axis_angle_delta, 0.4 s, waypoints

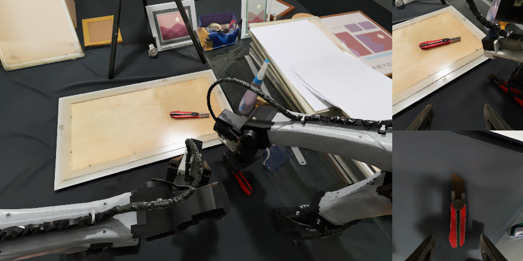R 173 -109 59, -7 -3 -100, 46 -89 0, 57. L 162 46 149, 78 -24 -59, -30 -95 -2, 63. Camera -2 71 635, 48 -8 -88, -7 -100 5

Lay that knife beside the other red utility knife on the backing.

right position: 0.1 0.4 -4.6; rotation: -0.56 0.52 -0.64 0.5; gripper: 5.8
left position: 0.0 0.0 0.0; rotation: 0.34 -0.46 0.82 0.1; gripper: 6.2
